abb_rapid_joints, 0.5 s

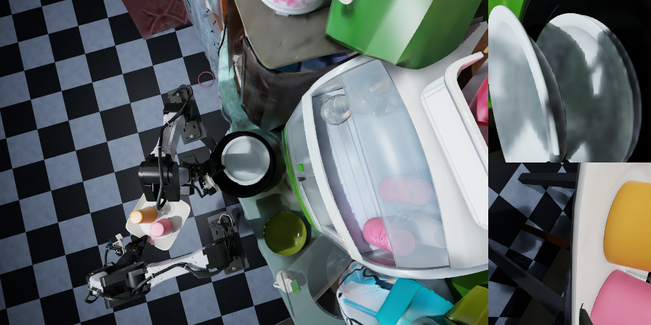R joints 177 174 128 -81 33 56, -359 -155 125, 54 50 -67, 49 46 74, 8. L joints -109 145 39 7 -52 -21, 64 33 133, 79 -17 -60, -61 -2 -79, 4. Camera 130 -69 1233, 3 9 -100, 95 -32 0
T_ROB_R: MoveAbsJ [177.3,174.4,127.8,-81.5,32.8,55.7], vmax, fine, tool0;
T_ROB_R: g_MoveTo 7.9;
T_ROB_L: MoveAbsJ [-109.2,145.3,38.6,6.7,-52.3,-20.6], vmax, fine, tool0;
T_ROB_L: g_MoveTo 4.1;

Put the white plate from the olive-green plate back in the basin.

T_ROB_R: g_MoveTo 0.0;
T_ROB_L: MoveAbsJ [-108.7,153.0,42.4,10.3,-51.4,-18.8], vmax, fine, tool0;
T_ROB_L: g_MoveTo 0.0;
